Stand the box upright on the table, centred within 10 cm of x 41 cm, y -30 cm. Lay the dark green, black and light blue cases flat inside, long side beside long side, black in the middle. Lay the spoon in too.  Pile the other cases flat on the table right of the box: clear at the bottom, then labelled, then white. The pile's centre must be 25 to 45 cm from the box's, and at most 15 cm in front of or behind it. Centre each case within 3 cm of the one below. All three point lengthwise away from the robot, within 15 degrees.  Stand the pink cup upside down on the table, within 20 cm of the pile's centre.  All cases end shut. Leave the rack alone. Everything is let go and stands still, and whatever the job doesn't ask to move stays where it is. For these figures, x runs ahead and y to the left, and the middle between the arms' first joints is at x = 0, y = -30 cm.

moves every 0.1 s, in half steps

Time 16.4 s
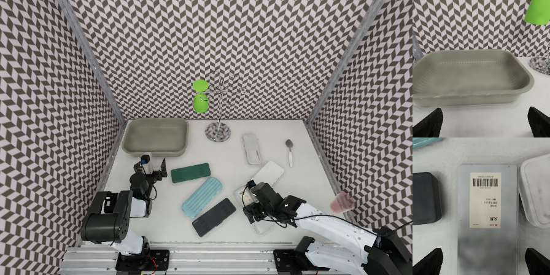C550 R551716328477590538588502548092 L440696378506513599600498494093

R510534523513504501500
R503532520513502501500
R499522523514502503500
R495506528517502507500
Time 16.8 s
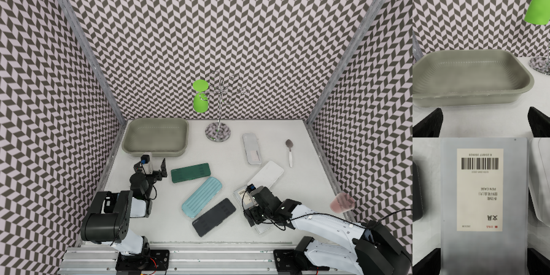C550 R553724328479591537588501548092 L440696378506513599600498494093

R495500528517502507500
R498494525516502504460
R502492522512504503460
R504492517508504501460
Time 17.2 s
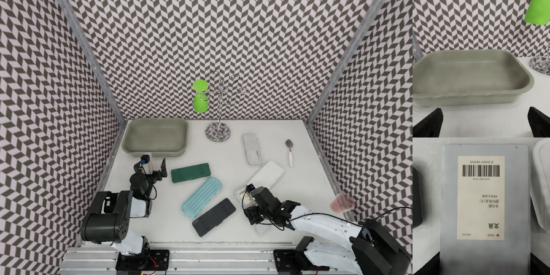C550 R552725329477589539587501549077 L440696378506513599600498494093

R504492517508504501460
R504492517508504501460
R504486517509504499490
R504478517509504499490
R504434517509504499490
R504392517508504501490
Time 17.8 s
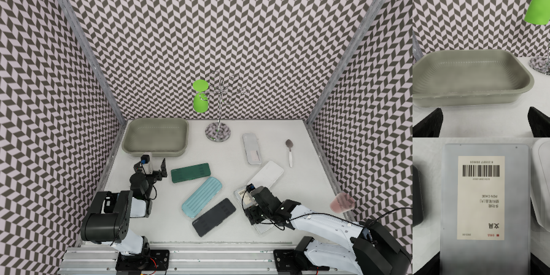C550 R552723329478590538587501549077 L440696378506513599600498494093

R505374535510506502490
R507378552512510503490
R521420567507514499490
R525448577504514495490
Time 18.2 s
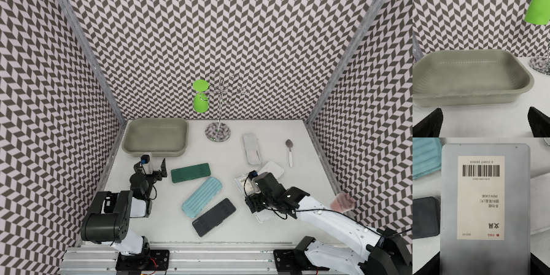C550 R552708336478589541590502544077 L440696378506513599600498494093

R524458585506514496490
R516456595510512497490
R510454603514512502490
R510456608514514502490
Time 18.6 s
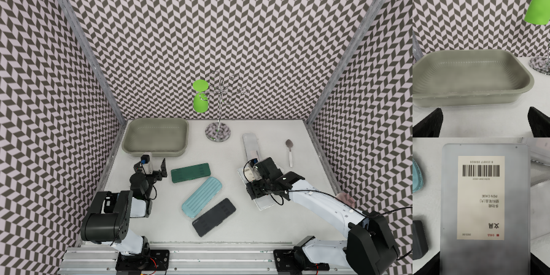C550 R555707347483590539593501538077 L440696378506513599600498494093

R512460610516514502490
R510458614516516502490
R511458617519516501490
R513460617519516501490
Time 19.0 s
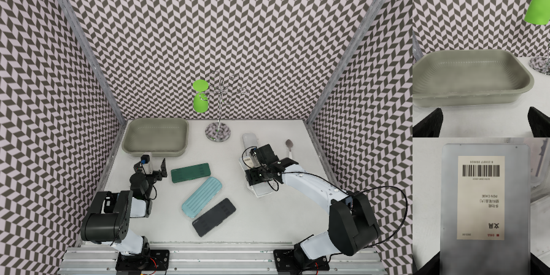C550 R556707361486591539595501530077 L440696378506513599600498494093

R516462616519516501490
R518464617519516501490
R518466617519518501490
R518468617518518499490
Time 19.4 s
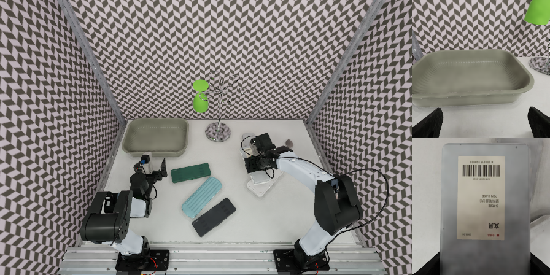C550 R557707377489591540597501523077 L440696378506513599600498494093

R518468615518518499490
R521470614518520499490
R527476610516522498490
R529478609514524497490
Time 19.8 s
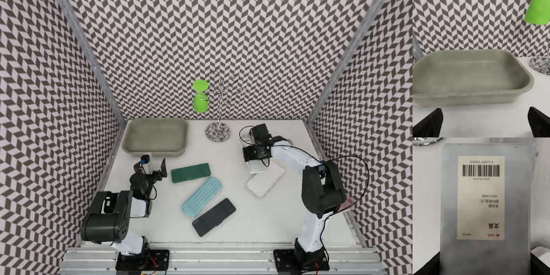C550 R557708391490590543598502518077 L440696378506513599600498494093

R531488605512524496490
R531494599512524496490
R534494587510522496490
R532490571510520496490
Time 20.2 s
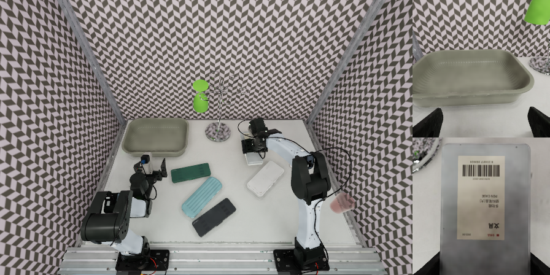C550 R559713405494590543599502510077 L440696378506513599600498494093

R529488557512516496490
R526488547513514494490
R525488545513514494490
R523482544515512495490
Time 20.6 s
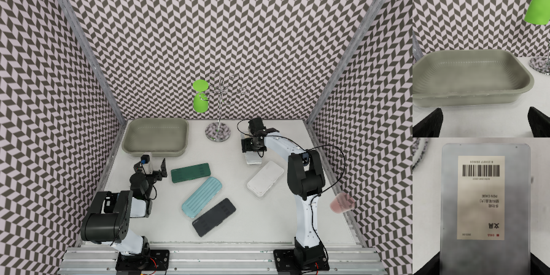C550 R559718408495591542600502507077 L440696378506513599600498494093

R523480539515512495490
R524476538517512496490
R523478539519510497490
R524480538517510496490
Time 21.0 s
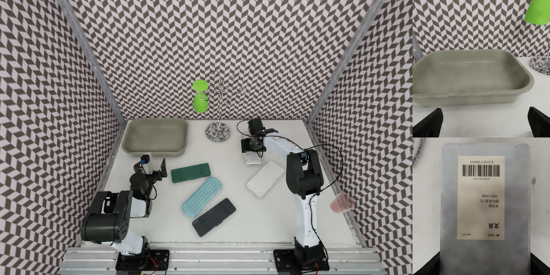C550 R559719410496590542600502507077 L440696378506513599600498494093

R523486533515510495490
R523490529515510495490
R524488527512510496490
R523488524512510496490
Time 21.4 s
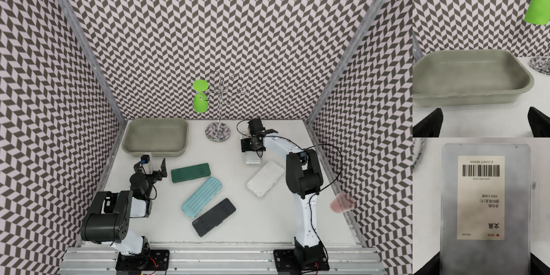C550 R559720411496590544600502506077 L440696378506513599600498494093

R524486520510510496490
R524486520510510496490
R524486520510510496490
R524486520510508496490
R525486519510508496490
R525486519509508495490
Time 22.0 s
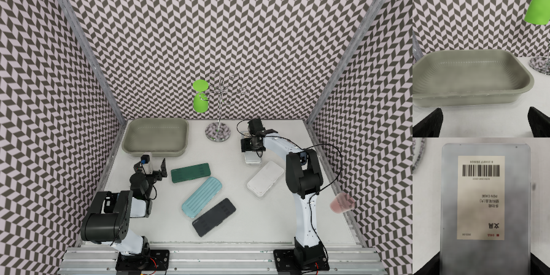C550 R559720411495589545600502506077 L440696378506513599600498494093

R525484519509508495490
R525484519509508495490
R525484519509508495490
R525484519509508495490
R525484519509508495490
R525486519509508495517
R521486517509508495517
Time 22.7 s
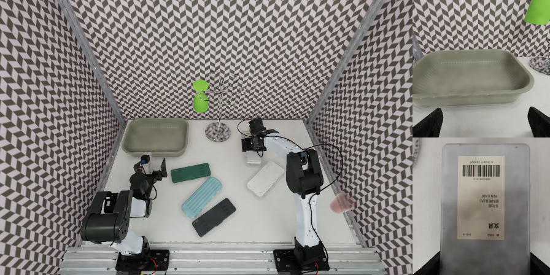C550 R561720412497589545600501504085 L440696378506513599600498494093

R514486514508506497515
R506486511507504499500
R505488509505504498500
R503488508505504498500
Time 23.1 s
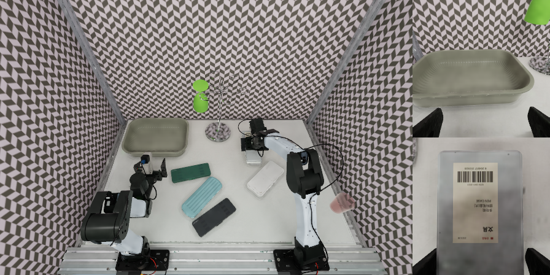C550 R562719413498589546600500504092 L440696378506513599600498494093

R504482506
R504474506
R505432504
R503388503505504498500
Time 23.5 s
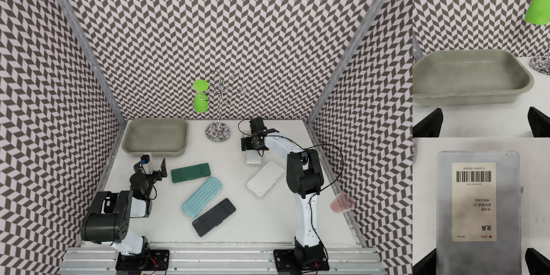C550 R562717413499589546600500503092 L440696378506513599600498494093

R509374484507514492500
R515378458508524486500
R525406422507536477500
R520424407507542473500
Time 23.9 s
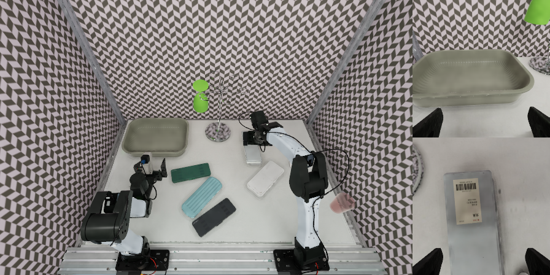C550 R564704408509587548600494493092 L440696378506513599600498494093

R522448397508546471500
R531458401510550470500
R540466400511554468500
R544462401513556467500
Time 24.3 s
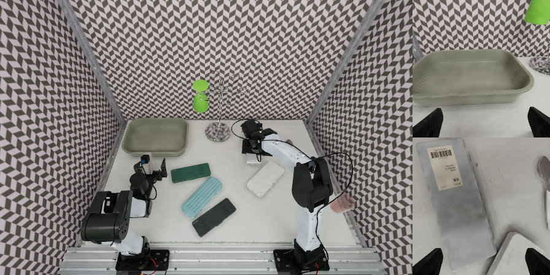C550 R565703395528585544595481476092 L440696378506513599600498494093

R541462402516556466500
R543464399517556464500
R546470398517554464500
R547472400516552466500
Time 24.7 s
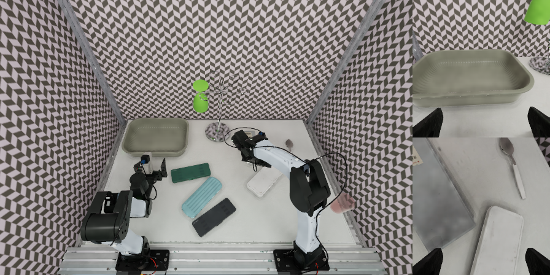C550 R568703380552577537581468451092 L440696378506513599600498494093

R541472424514540471500
R537484441512530475500
R531500454509522478500
R526512461506516481500
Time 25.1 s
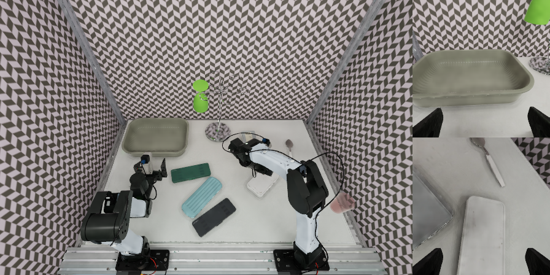C550 R571703373562572532571466438092 L440696378506513599600498494093

R520514467503512482500
R516506476502508484500
R514504482502504486500
R514502486500500485500
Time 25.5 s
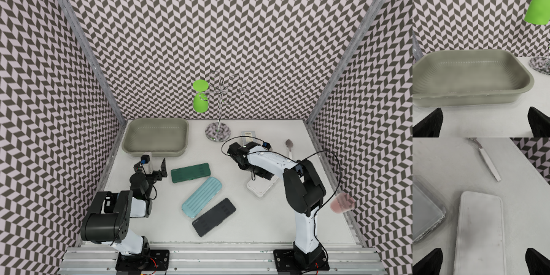C550 R572707370566570529566465433092 L440696378506513599600498494093

R513506488499498487500
R510508491499498487500
R510510491501498487500
R509508493501498487500
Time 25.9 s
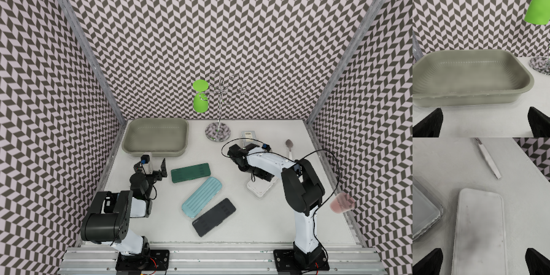C550 R572709370566569528566465433092 L440696378506513599600498494093

R509500493501498487500
R507494494501498487500
R509490493501498487500
R509490493501498487500
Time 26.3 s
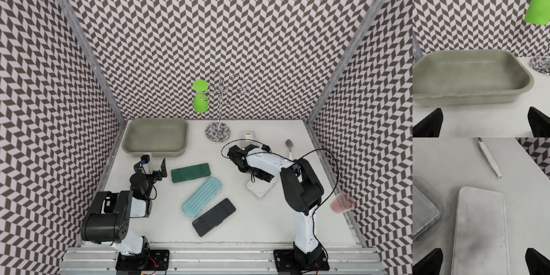C550 R572710370566569528565465433092 L440696378506513599600498494093

R509488493501496487500
R507488492501496487500
R509488493501496487500
R510488491501498487500
R510488491501498487500
R510488491498498488500
R510488491498496488500
R510488491498496488500
R510488491499496487500
R511500489499496487500
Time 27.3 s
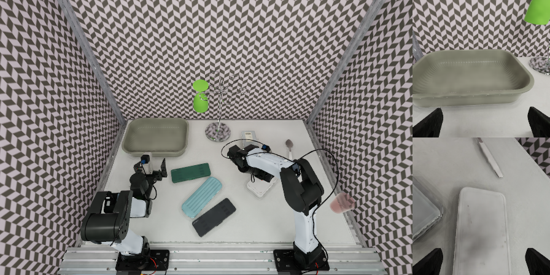C550 R572711370566569529565465433093 L440696378506513599600498494093

R509512489499496487500
R509526489498498488500
R508536490498498488500
R515528484502498490500
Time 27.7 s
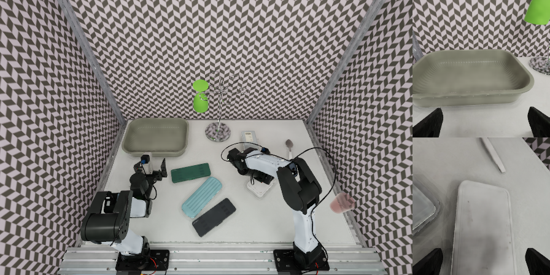C550 R573716369567569528565464433093 L440696378506513599600498494093

R520516478505498493500
R522502479510498497500
R519488484517498505500
R517486485522498511500
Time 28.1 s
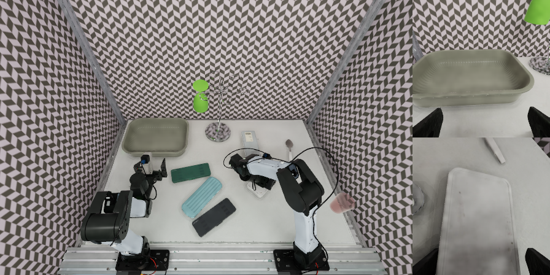C550 R575721366566569530565467432093 L440696378506513599600498494093

R516488487524496514500
R511490494527498519500
R507492499528498522500
R503498503530498523500
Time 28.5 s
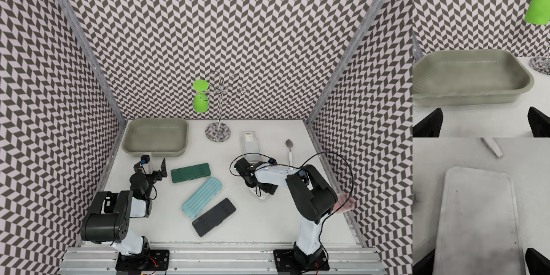C550 R577722363559571538568481429093 L440696378506513599600498494093

R501502507530498523500
R498504510525498519500
R496504511519498516500
R496500509511498509460
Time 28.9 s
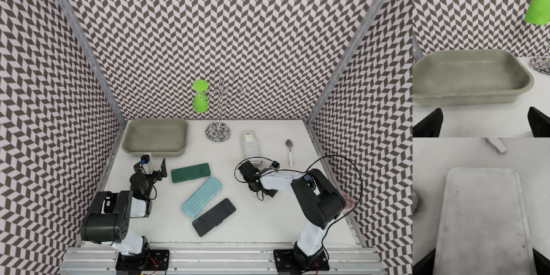C550 R577724364553571547569496428090 L440696378506513599600498494093

R499498502505498504460
R501496498501498503460
R501496496501500503460
R501496496501500503460
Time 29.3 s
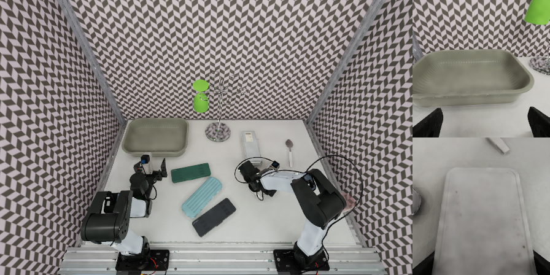C550 R577724364552571548570497428088 L440696378506513599600498494093

R501482496
R501468496
R501424496
R501380498
R498360514506494502490
R498366525505490498490
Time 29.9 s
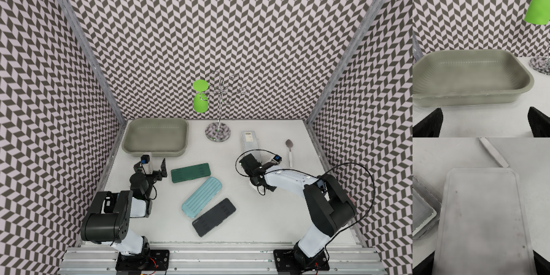C550 R575711367548572550571502429088 L440696378506513599600498494093

R498402536500478494490
R493432549495468491490
R487450564497460492490
R478454582500454494490
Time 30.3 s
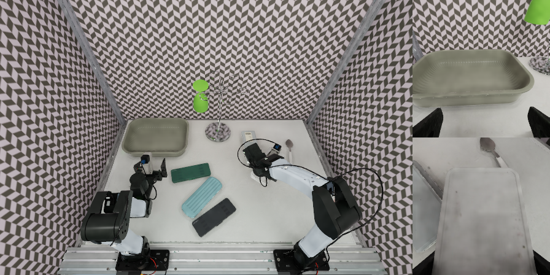C550 R574703374542573553579499439088 L440696378506513599600498494093

R468464595504452495490
R461476601506450496490
R459482602505448498490
R459482602507448499490
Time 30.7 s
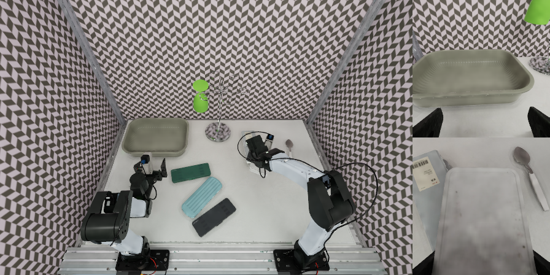C550 R570704387530575559591497458088 L440696378506513599600498494093

R457478606511448500490
R455476607513448501490
R456480603513450501490
R458480593513454501490
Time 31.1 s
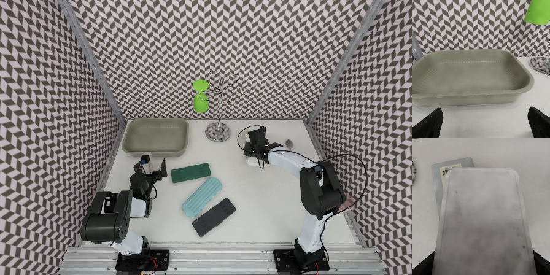C550 R565707400515576563598497480088 L440696378506513599600498494093

R465478576513462501490
R468478563514468502490
R473478556514474503490
R477478551514478503490
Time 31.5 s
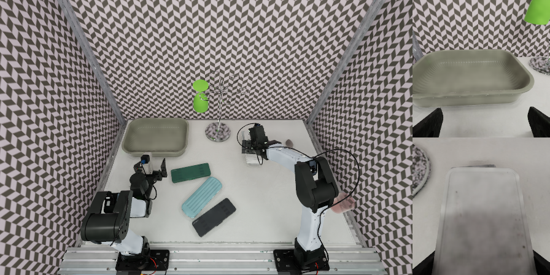C550 R562710407505576565600498494088 L440696378506513599600498494093

R481474546514484503490
R486478535512488503490
R486482529512490503490
R490488526510492502490
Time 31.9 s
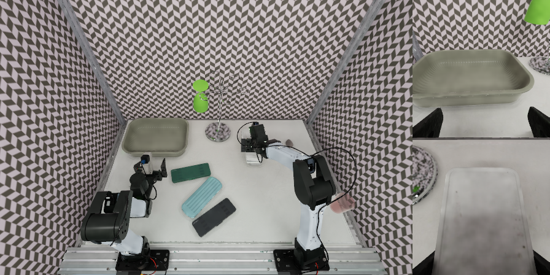C550 R560711410501575566600499499088 L440696378506513599600498494093

R490488524510492502490
R492494520508494501490
R493498517506496500490
R495498513506496500490
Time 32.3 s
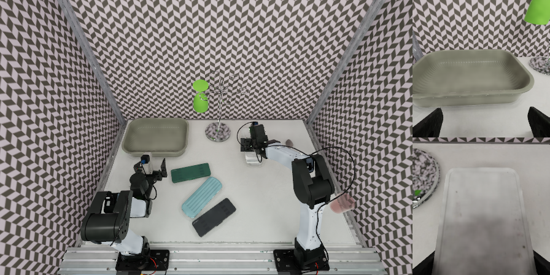C550 R560711412500573568600499501088 L440696378506513599600498494093

R496496509
R497496507
R498496506
R498496506
R498496506
R498496506
R498496506
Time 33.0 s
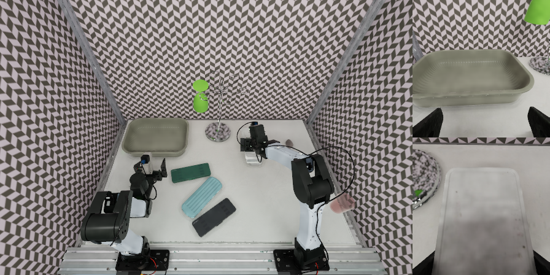C550 R560711412500573569600499501088 L440696378506513599600498494093

R498496506
R499496504
R499496504
R499494504
R499494504
R499496504502500501514
R499496504502498501506
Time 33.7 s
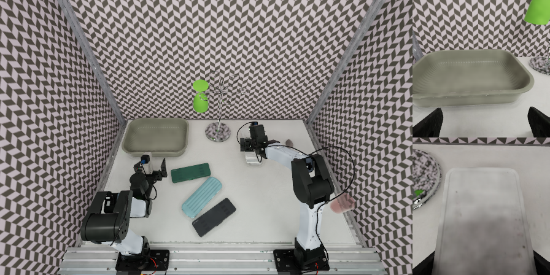C550 R560711413499573569600499502090 L440696378506513599600498494093

R499496504502500501506
R499494504
R499494504
R499494504
R499482504 L513504499493512506500
